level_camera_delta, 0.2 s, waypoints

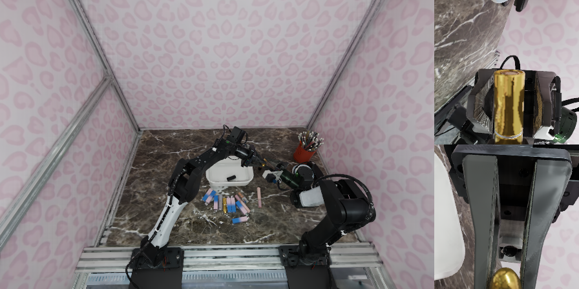R 241 730 489, -68 6 73, 32 -87 37, 36. L 220 713 470, 89 32 -32, 42 -84 34, 17. Camera 883, 0 77 63, 100 -1 0

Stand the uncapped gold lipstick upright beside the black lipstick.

R500505507497502501500 L500502500500500501483
